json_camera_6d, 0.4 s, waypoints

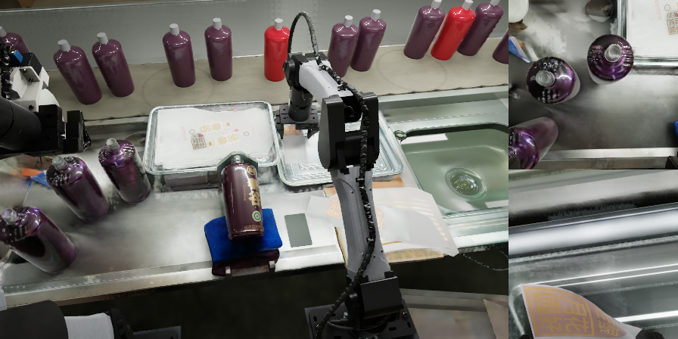R 119 -100 942, -1 55 83, 100 -1 1, 75. L -320 -41 523, -5 14 99, 99 -10 7, 93. Camera 711, 1 -60 -80
{"right": {"position": [0.119, -0.100, 0.942], "rotation": [-0.016, -0.833, 0.553, 1.000, -0.009, 0.015], "gripper": 0.075}, "left": {"position": [-0.320, -0.041, 0.523], "rotation": [-0.106, -0.985, 0.135, 0.993, -0.097, 0.068], "gripper": 0.093}}

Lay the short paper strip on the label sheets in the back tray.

{"right": {"position": [0.116, -0.107, 0.947], "rotation": [-0.031, -0.853, 0.521, 0.999, -0.018, 0.030], "gripper": 0.074}, "left": {"position": [-0.320, -0.041, 0.523], "rotation": [-0.106, -0.985, 0.135, 0.993, -0.097, 0.068], "gripper": 0.093}}
